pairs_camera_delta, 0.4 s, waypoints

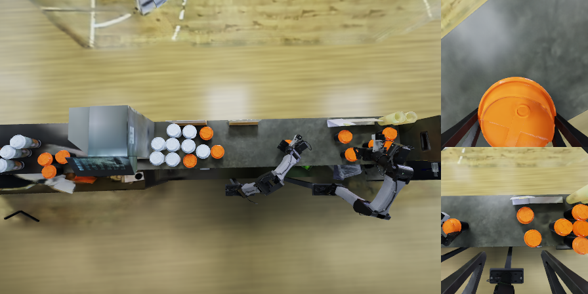R 802 8 1073, 0 -41 91, 100 -2 -1, 92. L 462 1 1327, 17 -22 96, 83 55 -3, 91. Camera 1398, 0 -8 -100

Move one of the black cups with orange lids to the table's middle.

R: position x=-4 y=+0 z=+2 rotation rx=+0.2 ry=+0.0 rz=-0.5 | L: position x=-44 y=+14 z=-96 rotation rx=+3.0 ry=+1.3 rz=-5.8 grip=+1
